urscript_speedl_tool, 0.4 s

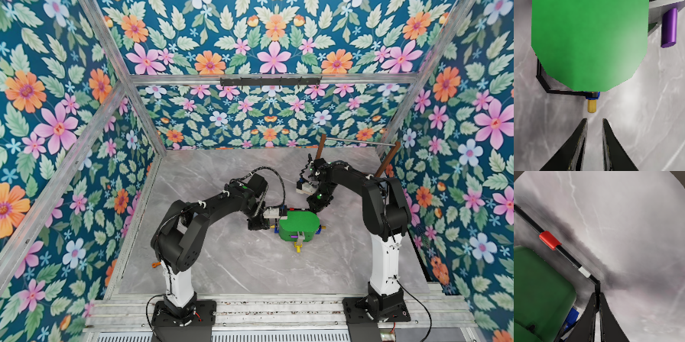R 229 859 475, -19 97 -13, 71 23 66, 6. L 32 819 392, 44 89 -5, -2 -4 -100, 20. Camera 888, -1 78 63, 100 1 0

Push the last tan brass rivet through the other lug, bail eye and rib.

speedl(in_tool([-0.001, 0.002, 0.009, 0.07, -0.07, 0.02]), a=5) # right
rq_move(255) # right
speedl(in_tool([0.009, 0.000, -0.053, 0.01, 0.00, 0.00]), a=5) # left
rq_move(203) # left
